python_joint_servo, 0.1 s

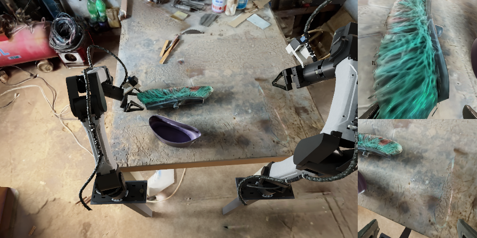R joints -23 83 100 -88 -27 -38, 285 -317 299, 45 30 -84, 37 -92 -14, 92. L joints 11 136 98 -73 56 102, 399 215 37, -4 -85 -52, -98 -7 20, 93. Camera -160 45 839, 50 0 -87, -3 -100 -1
right.servo_j([-0.401, 1.446, 1.748, -1.535, -0.477, -0.658])
right.gripper.move(0.092)
left.servo_j([0.196, 2.378, 1.705, -1.266, 0.980, 1.777])
left.gripper.move(0.093)

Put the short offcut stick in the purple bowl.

right.gripper.move(0.093)
left.servo_j([0.160, 2.384, 1.655, -1.140, 1.022, 1.702])
